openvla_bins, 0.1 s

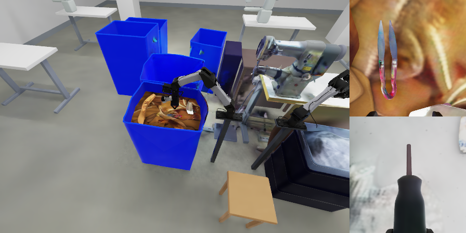R 1343 -174 1333, 15 12 98, 97 16 -16, 28. L 0 -94 1362, -3 61 79, 2 -79 61, 51. Camera 951, -1 -67 -74

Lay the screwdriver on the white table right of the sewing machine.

129 127 130 128 128 127 64 127 130 130 128 128 128 145
